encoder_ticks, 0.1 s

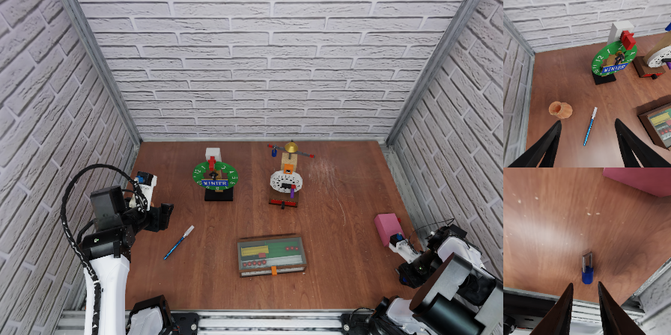R joints -44 77 37 -52 -1 -64, 131 -432 37, -2 1 -100, 34 -94 -2, 34. L joints 18 49 50 -43 23 18, 272 319 239, 76 -17 -63, -21 -98 2, 72. Camera -108 50 896, 62 0 -79, 0 -100 0
1550,2921,2471,1462,2041,1316,34,2249,2610,2620,1556,2311,2258,72

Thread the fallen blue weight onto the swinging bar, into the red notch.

1555,2942,2453,1510,2041,1314,34,2249,2610,2620,1556,2311,2258,72
